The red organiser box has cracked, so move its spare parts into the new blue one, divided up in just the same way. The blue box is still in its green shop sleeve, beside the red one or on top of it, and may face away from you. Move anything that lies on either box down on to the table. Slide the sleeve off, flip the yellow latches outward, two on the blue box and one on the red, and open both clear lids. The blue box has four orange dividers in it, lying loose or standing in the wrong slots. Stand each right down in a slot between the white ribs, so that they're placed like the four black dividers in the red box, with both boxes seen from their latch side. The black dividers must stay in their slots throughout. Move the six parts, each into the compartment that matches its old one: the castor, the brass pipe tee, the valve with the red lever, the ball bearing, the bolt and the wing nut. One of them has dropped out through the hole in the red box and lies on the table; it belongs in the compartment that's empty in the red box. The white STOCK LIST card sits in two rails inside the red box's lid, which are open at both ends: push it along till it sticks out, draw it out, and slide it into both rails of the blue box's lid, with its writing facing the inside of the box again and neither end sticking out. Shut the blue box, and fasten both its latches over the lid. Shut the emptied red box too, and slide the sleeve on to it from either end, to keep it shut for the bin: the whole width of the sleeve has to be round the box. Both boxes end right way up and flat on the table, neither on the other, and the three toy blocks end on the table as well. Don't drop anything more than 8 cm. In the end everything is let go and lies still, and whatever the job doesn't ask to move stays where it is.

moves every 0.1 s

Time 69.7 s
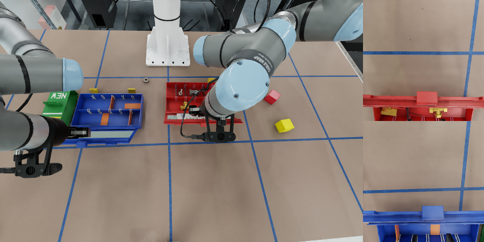C565 R426627294499595532400500497042 L530628315499595532400500497041

R499497503 L500498504
R499499502 L500499502
hold
hold
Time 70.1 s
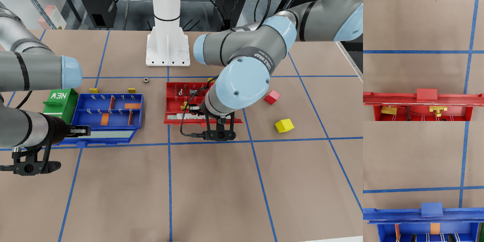C565 R425627295499595531400500498044 L530627316499595532400500497043

hold
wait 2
L500504506499500499500
L499516521497501498500
L498531543495502495500
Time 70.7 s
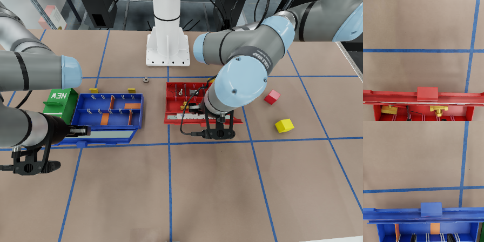C565 R425627295499595531400500498044 L530629318500595531400501497043

L496546569492504494500
L495555594488504493500
L495557614485504494500
L496543593487503496500
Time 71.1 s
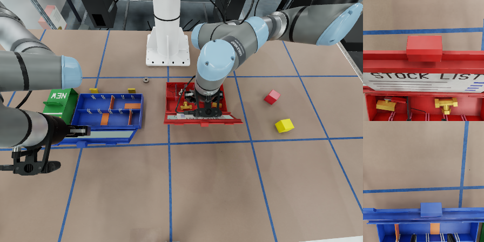C565 R425627295499595531400500498044 L529641338507597523400507500043

L496535600486502499500
L497523603485500502500
L497513607484499504500
L498503605484497507500
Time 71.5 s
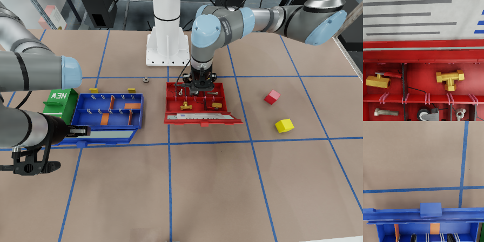C565 R425627295499595531400500498044 L529648363507599511400507500043

L498494591486497508500
L499491569489497507500
L499491545493497505500
L499493526496498503500
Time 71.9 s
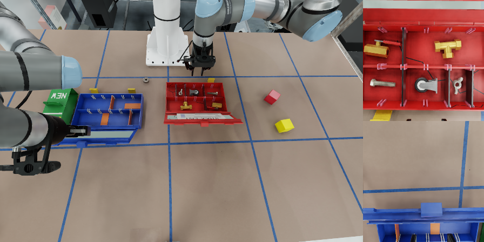C565 R425627295499595531400500498044 L529647381501600501400501498043

L499496513
L499498506
L499499502
hold
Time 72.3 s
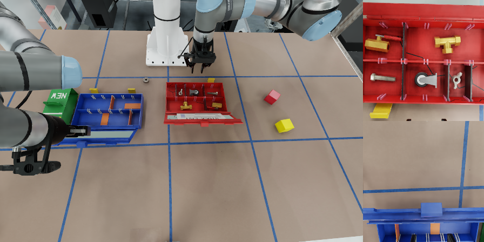C565 R425627295499595531400500498044 L528646383501600500400501497043

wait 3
R499505505
R498518519498498502500
R497535541496497505500
R494553567492496507500
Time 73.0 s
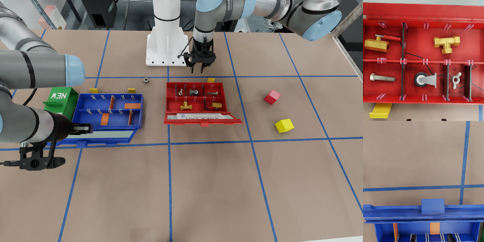C565 R425630299497595530400498497044 L528646383500600500400500497043

R493563592489496507500
R493564612485496506500
R494548592487497504500
R495537600486498501500
